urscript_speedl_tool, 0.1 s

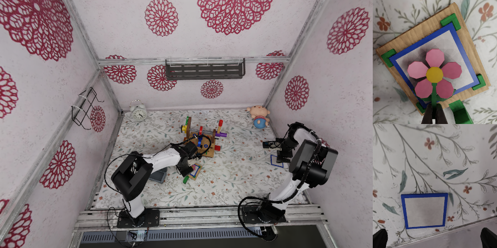R 533 820 450, 2 100 10, 26 -10 96, 96. L -12 855 365, 14 99 9, 53 1 -85, 4. Camera 891, -1 77 64, 100 1 0

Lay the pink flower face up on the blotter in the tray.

speedl(in_tool([-0.033, -0.006, 0.010, 0.06, 0.00, 0.07]), a=5) # right
rq_move(4) # right
speedl(in_tool([-0.001, -0.002, 0.003, 0.00, 0.00, 0.00]), a=5) # left
rq_move(255) # left
